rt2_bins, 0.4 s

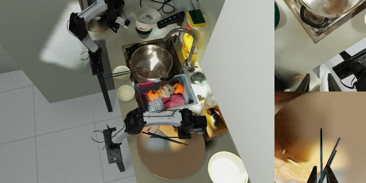R 402 -381 137, 7 -3 -100, -24 -97 1, 18. L 184 400 196, 13 -10 -99, -58 -81 1, 32. Camera 80 -708 1440, 9 44 -89, 97 -23 -1

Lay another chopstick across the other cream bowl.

0 127 128 100 131 146 127 189 128 128 128 128 128 128 164
